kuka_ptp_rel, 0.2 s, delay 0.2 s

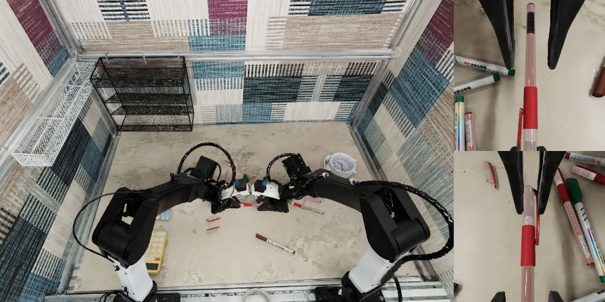R joints 23 98 57 -25 -43 -58, 290 -64 79, 0 74 -67, 100 -1 -1, 31. L joints -28 102 60 -21 41 51, 292 21 81, -2 -74 -68, -100 1 1, 12. Camera -113 56 880, 63 -1 -78, -3 -100 -1

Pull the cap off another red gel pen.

R: GRIP(0.0)
L: GRIP(0.0)
